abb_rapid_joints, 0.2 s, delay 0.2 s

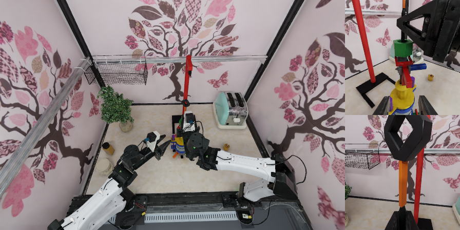R joints 66 85 63 29 59 -5, 296 -1 375, 99 10 7, 10 -99 -2, 7. L joints -36 39 28 9 14 0, 222 91 297, 64 -77 -3, -77 -64 -1, 34. Camera -127 63 894, 65 -1 -76, -3 -100 -1
T_ROB_R: MoveAbsJ [66.0,84.9,62.5,29.0,59.1,-4.9], vmax, fine, tool0;
T_ROB_R: g_MoveTo 7.1;
T_ROB_L: MoveAbsJ [-36.5,39.3,28.4,9.4,14.1,0.1], vmax, fine, tool0;
T_ROB_L: g_MoveTo 34.5;

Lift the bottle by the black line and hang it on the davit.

T_ROB_R: MoveAbsJ [67.2,88.1,64.8,28.9,64.5,-6.4], vmax, fine, tool0;
T_ROB_R: g_MoveTo 0.0;
T_ROB_L: g_MoveTo 35.3;
